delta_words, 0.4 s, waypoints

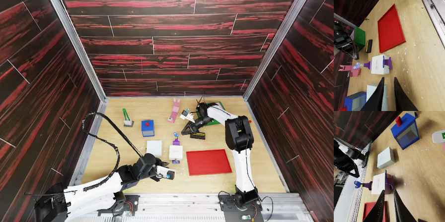R 91 792 480, -83 47 -31, 6 63 78, 21. L -9 788 278, 69 60 40, -8 61 -79, 23. Camera 883, -1 77 64, 100 1 0

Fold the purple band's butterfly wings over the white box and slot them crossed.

R left 2 up 8 near 4 tipnear 1 tipleft 1 open 1 L right 8 up 13 away 2 tipaway 2 cw 1 tipright 3 close 1
